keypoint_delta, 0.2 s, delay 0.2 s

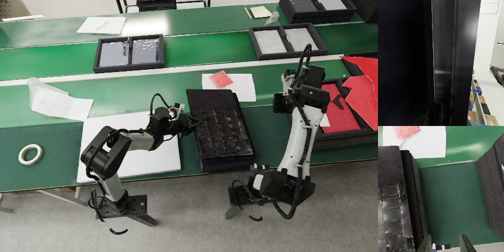R 324 676 462, 1 85 53, 100 0 -3, 30. L 24 822 469, 93 22 29, 21 -98 7, 23. Camera 967, -2 87 48, 100 2 0

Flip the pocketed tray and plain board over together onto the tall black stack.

R500500500504501500495501500 L500492500497513496507469501
